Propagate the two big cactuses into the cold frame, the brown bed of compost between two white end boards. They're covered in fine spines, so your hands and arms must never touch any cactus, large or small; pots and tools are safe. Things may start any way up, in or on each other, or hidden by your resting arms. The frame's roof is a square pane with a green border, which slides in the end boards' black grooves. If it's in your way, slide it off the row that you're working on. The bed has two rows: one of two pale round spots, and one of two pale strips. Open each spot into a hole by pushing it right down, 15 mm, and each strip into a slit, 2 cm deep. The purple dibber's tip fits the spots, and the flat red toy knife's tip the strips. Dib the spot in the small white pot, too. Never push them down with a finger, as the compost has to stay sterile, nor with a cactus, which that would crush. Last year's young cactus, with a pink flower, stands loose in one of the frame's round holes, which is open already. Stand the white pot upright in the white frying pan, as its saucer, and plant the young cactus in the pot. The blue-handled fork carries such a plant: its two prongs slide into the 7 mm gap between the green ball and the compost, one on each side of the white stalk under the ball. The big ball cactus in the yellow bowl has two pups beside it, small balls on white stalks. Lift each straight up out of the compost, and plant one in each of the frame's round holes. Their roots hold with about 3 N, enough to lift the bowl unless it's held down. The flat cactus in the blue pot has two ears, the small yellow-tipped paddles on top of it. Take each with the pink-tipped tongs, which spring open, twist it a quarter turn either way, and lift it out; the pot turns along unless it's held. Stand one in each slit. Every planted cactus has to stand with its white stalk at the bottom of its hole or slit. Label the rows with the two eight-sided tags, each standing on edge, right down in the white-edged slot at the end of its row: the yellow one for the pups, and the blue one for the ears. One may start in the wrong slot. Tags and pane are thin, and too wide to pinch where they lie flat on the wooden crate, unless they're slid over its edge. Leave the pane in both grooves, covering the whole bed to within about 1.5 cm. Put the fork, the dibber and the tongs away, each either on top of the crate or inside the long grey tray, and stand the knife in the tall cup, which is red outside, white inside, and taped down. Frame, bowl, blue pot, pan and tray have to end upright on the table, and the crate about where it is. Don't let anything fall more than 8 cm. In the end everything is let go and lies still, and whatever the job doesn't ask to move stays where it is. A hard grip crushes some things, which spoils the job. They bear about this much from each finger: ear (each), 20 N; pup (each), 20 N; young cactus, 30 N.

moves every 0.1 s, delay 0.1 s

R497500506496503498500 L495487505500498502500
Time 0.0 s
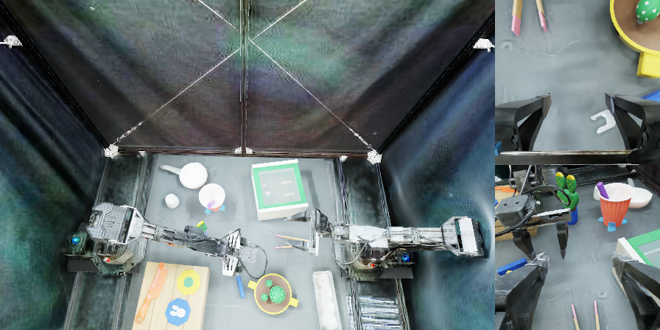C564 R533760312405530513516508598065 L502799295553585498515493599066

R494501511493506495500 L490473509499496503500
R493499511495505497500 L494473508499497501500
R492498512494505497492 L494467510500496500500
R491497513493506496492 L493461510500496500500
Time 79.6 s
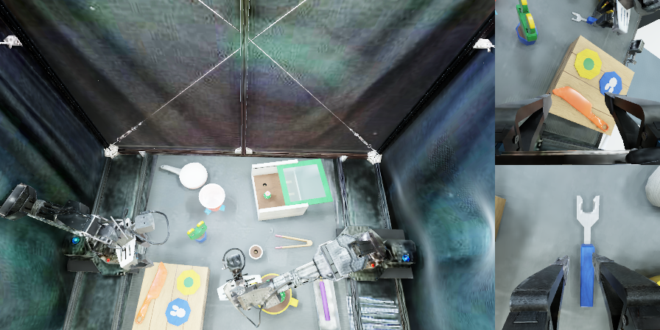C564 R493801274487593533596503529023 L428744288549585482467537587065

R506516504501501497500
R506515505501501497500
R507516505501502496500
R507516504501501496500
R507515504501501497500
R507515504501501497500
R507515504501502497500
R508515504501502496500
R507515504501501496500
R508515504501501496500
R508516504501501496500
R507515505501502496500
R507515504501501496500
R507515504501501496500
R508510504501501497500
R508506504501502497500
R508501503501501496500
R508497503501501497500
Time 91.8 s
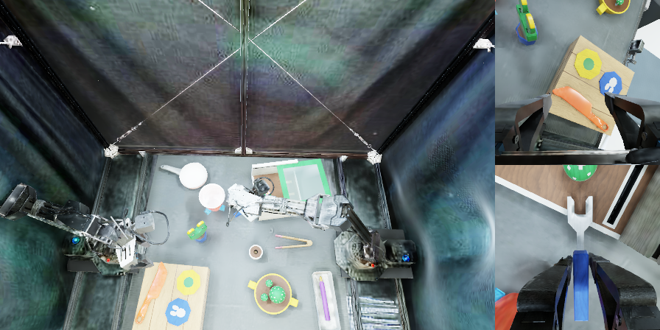C564 R504794343526595517556500417015 L428744288549585482467537587065

R505502505
R505502505500501501490
R505503505
R505503505
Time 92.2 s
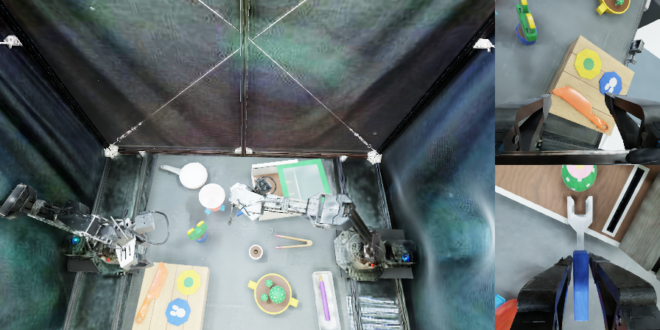C564 R506795344526595517555500416015 L428744288549585482467537587065

R505503504
R503502503
R501501502
hold
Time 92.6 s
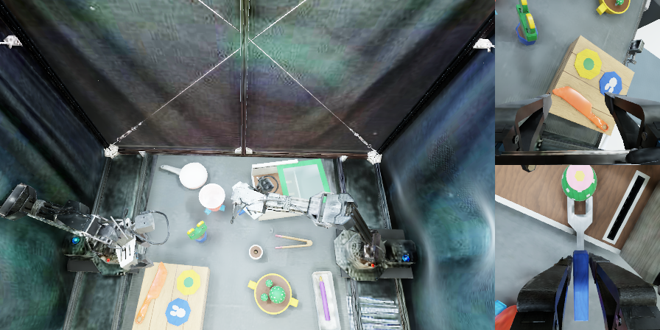C564 R508795345525595517554501416015 L428744288549585482467537587065

hold
R501501501
R502501502
R503501502
R503501502
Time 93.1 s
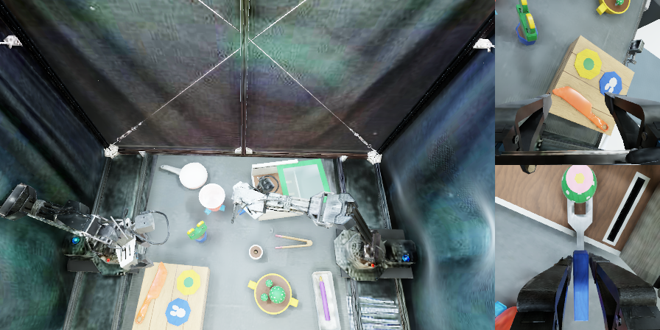C564 R508795346525595517554501416015 L428744288549585482467537587065

R503501503
R504501503
R503500503
R503500503
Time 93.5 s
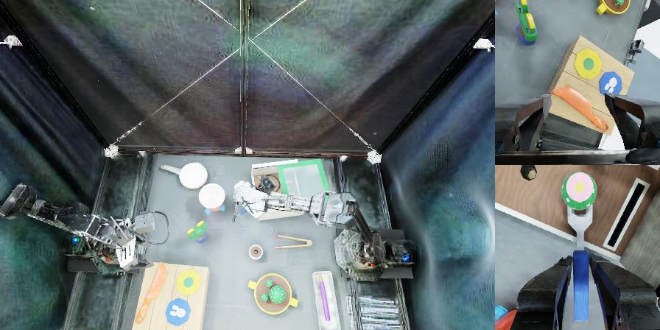C564 R509795346525595517554501416015 L428744288549585482467537587065

R504501502
R504501503
R503501502
R501501501
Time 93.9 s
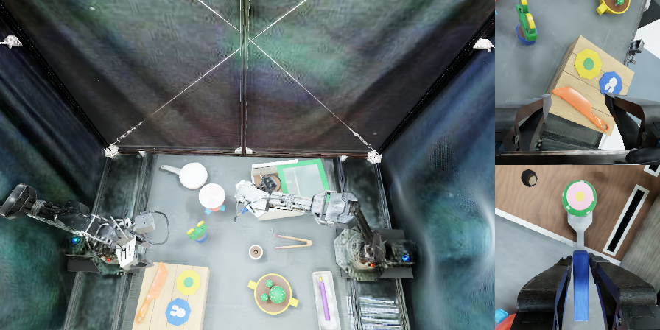C564 R511795347525595517554501416015 L428744288549585482467537587065

hold
hold
hold
hold
hold
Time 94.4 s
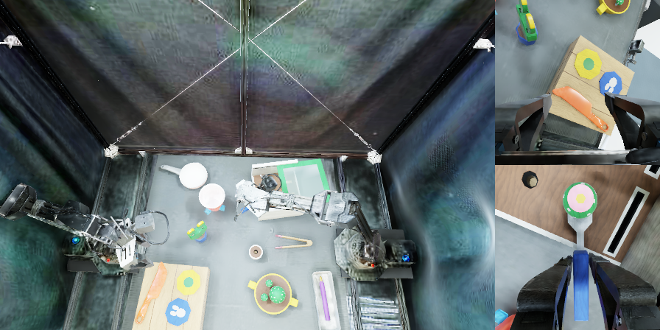C564 R511795347525595517554501416015 L428744288549585482467537587065

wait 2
R501501501
R501500500500500499490
R501499501501500499490
R502499501
R502499501501500498490
R502500500
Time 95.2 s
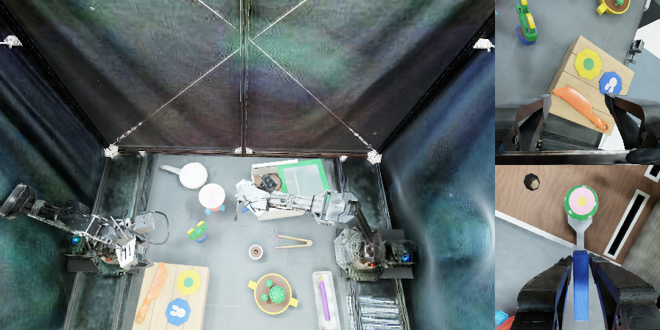C564 R511795348526595518555501416015 L428744288549585482467537587065

R502500500501500497490
R500500501502500497490
R500501500502500496490
R499501499502500496490
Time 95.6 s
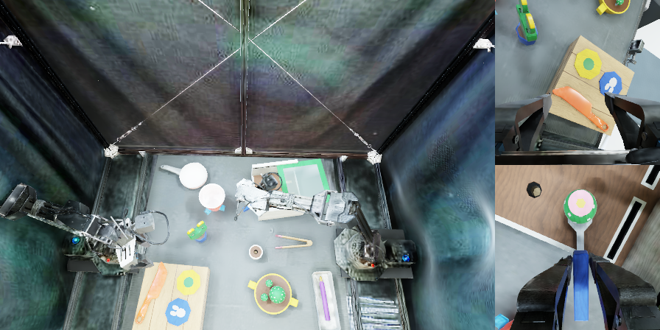C564 R513794349529594519555501416015 L428744288549585482467537587065

R497501497502500497490
R497500497502500497490
R498498498502500497490
R498497498502500497490
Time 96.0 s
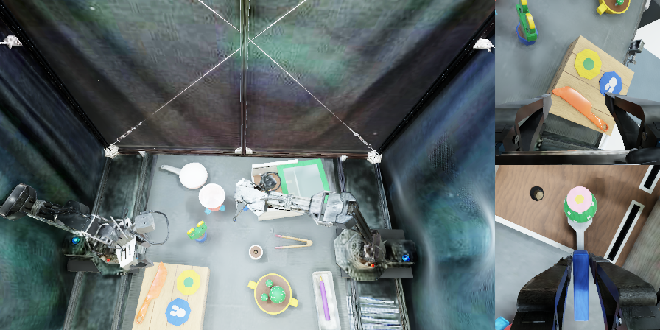C564 R513793349532592521555500416015 L428744288549585482467538587065

R498496497502501497490
R498496496502501497490
R498496496502500497490
R497496496502500497490
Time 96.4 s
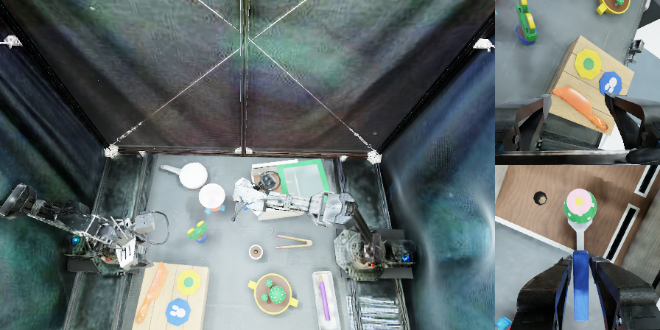C564 R513791350535591523554501416015 L428744288549585482467538587065

R497498496
R497501497
R498503497
R498504496
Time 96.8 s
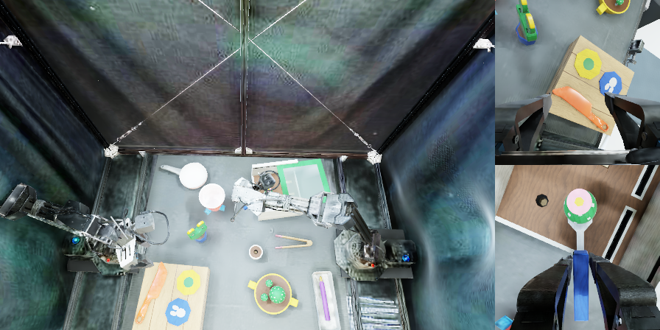C564 R513789349536590524554501416015 L428744288549585482467538587065

R497504496
R498504497
R498502497
R499500498
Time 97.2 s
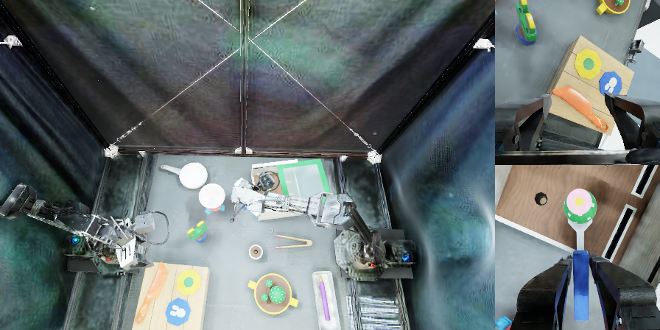C564 R513790349537590524554500416015 L428744288549585482467538587065

R499501499
hold
hold
hold
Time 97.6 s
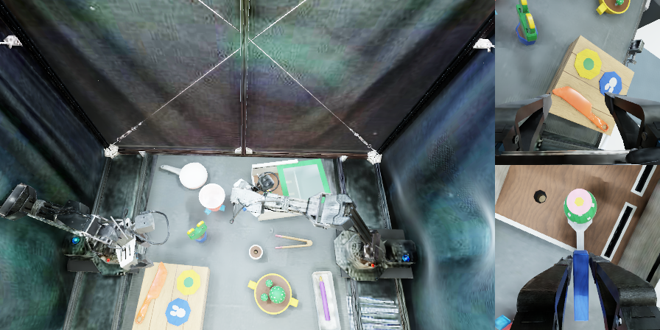C564 R512790349537590524555500416015 L428744288549585482467538587065

hold
R499493500501500499490 L502501499497495502500
R500485500502499497490 L504500500495491503500
R496482502502493497490 L505500499492485504500
R493482503502486498490 L508498499491481504500
R489484503501481499490 L509497498490481504494
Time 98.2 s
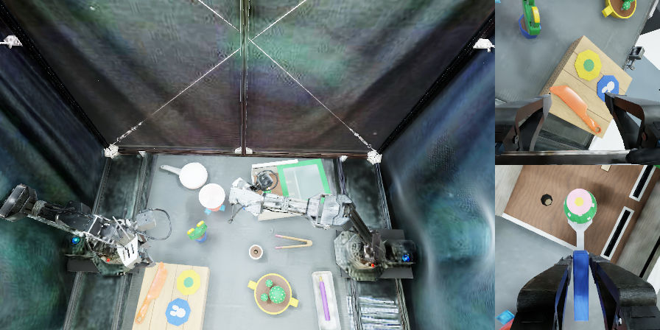C564 R512786349538588528558501419015 L429745288548586483454542578065

R487485501500478500490 L510496498490481504494
R485485497500477501490 L509496498490480504494
R485484493501477502490 L509497499490480504500
R486485488501477502490 L509497499491481504495
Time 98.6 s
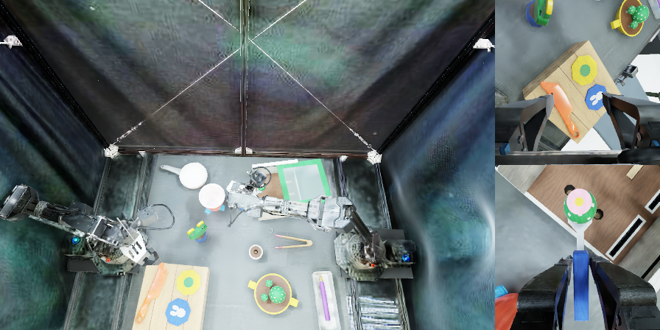C564 R507783349531588537577499436015 L431745287547587483434547559058

R488487485501476501490 L510496499491480504500
R490488482500476501490 L510496499490480504500
R491488482500477501490 L510496498490480504500
R493489480500476501490 L510496498490480504495
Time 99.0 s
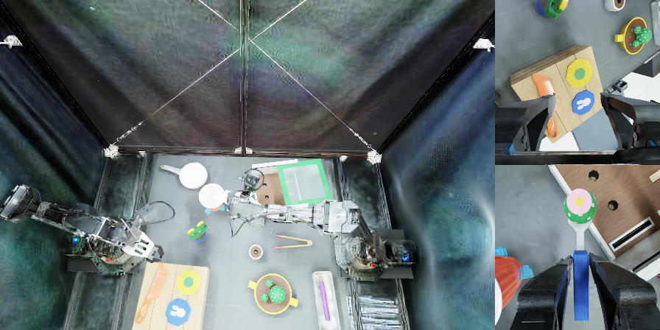C564 R502780344519588544592500461015 L434745287546588485419548534054

R495490479500476501490 L509497499490480504495
R497492478501476501490 L509497499491480503494
R499493478500476501490 L509497499490480503500
R501494477500476501490 L510497498490480504495
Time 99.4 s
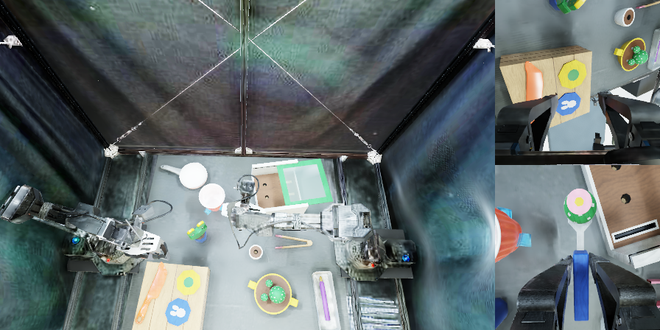C564 R501779336506588547599500488015 L437745286545588486411546506048

R503495478500477501490 L509496497490481504500
R506496477500477501490 L509497498490480504500
R507496477500476501490 L509497499490480504500
R509497478500476501490 L509497499490480504500
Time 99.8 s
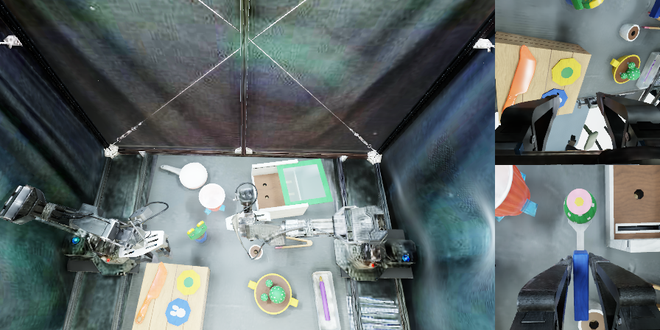C564 R502778328492588547599500516015 L440744286543589486411540478044

R511499478500476500490 L509496499490479504500
R512500478501476500490 L509496498490479504500
R512501478500477500490 L508496498491480504500
R514501477500476500490 L507497498492483503500
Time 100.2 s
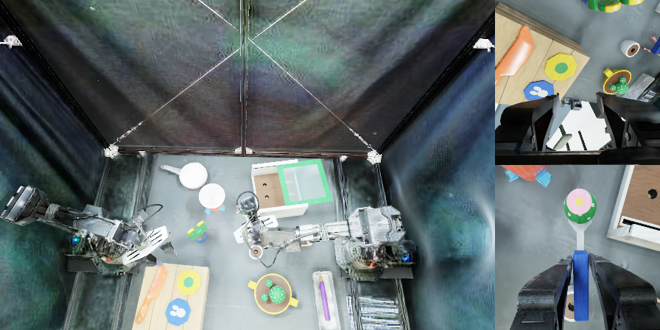C564 R505778321479588543590500544015 L443744285542590486418531451044

R515501477500476501490 L506497498493486502500
R516502476499477501490 L504497498496492501500
R516504475499477500490 L502496499498497500500
R517505475499477500490 L501497499
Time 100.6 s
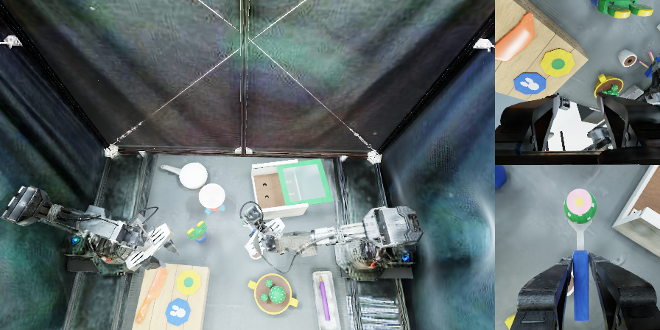C564 R510778313468588535574500567015 L444744285542590487426525438044

R518506475500476500490 L500497499
R519506475499477500490 L500497499
R520507474499477500490 L500497499
R519508476499478500490 L500498499
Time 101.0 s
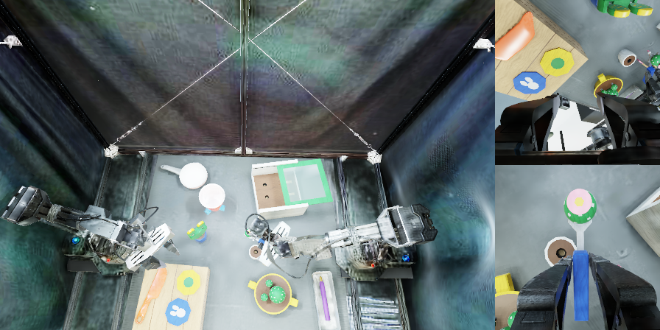C564 R516779304459588525552500586015 L444744285542590487426525438044

R517508477499481500490
R514508483499486500490
R511511487499490499490
R507513491499492498490
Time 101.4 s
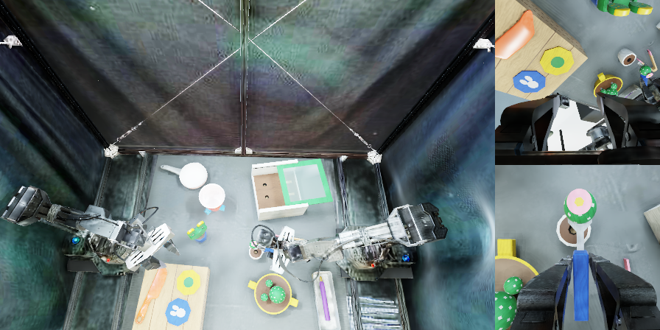C564 R521780298454588516533500594015 L445744285542590486426525437044

R506514493499494498490
R505512495499496498490
R504513496499498497490
R503514498499499497490
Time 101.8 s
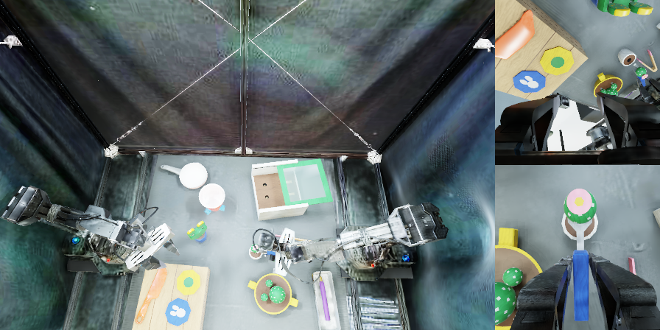C564 R522783296454588512527501596015 L445744285542590486426525437044

R503516499499499497490
R502515499499499497490
R503512499
R503509501
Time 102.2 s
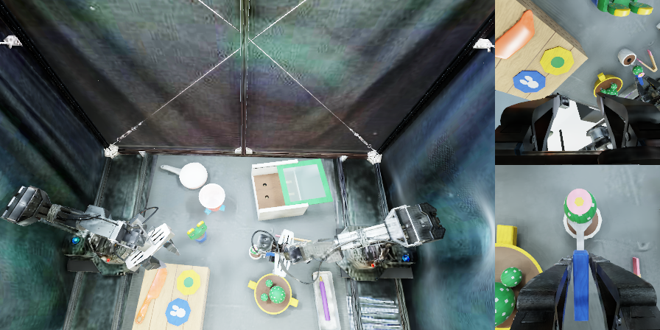C564 R522785295456589511527501596015 L445744285542590486426525437044

R502508501
R502507501
R502506501
R502506501
R503506501
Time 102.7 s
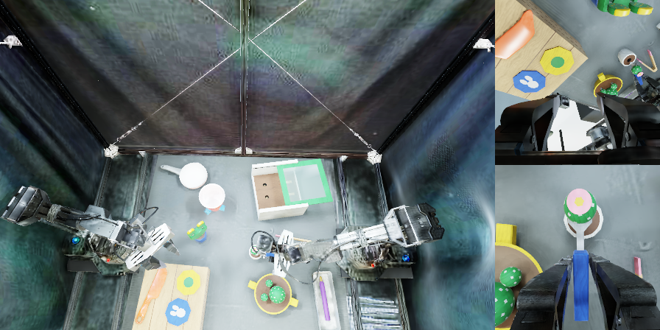C564 R522786295456589511526501597015 L445744285542590486426525437044

R501503501
R501502501
R501502501
hold
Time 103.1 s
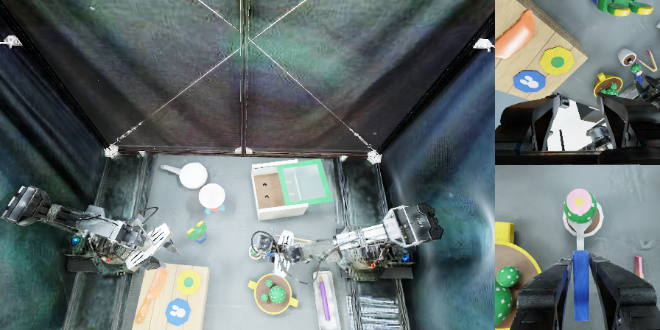C564 R522787295457590511526501597015 L445744285542590486426525437044

hold
R501501501
R503503502500499499490
R502502501
R501501501
hold
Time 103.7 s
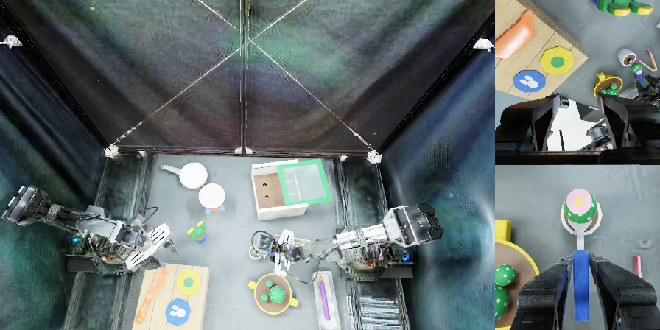C564 R523788296458590510525501597015 L445743285542590486426525437044

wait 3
R500502499
R500504500
R500505500500500499490
R500505501
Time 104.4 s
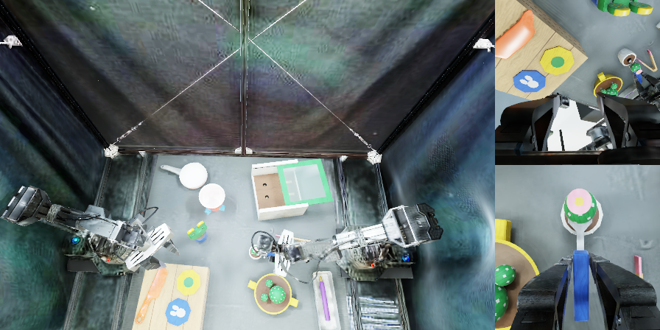C564 R523789296458590510525501597015 L445743285542590486426525437044

R501506501500501497490
R501507501499501497490
R500506501499501497490
R499504501499500497490
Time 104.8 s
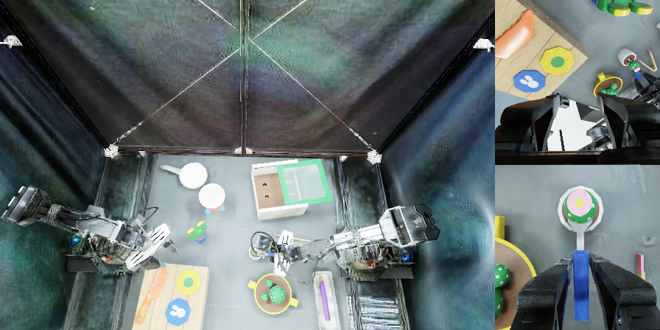C564 R524792296461592510525500597015 L445743285542590486426525437044

R498502500
R498502500499501498490
R497501499499501498490
R498501499499500497490
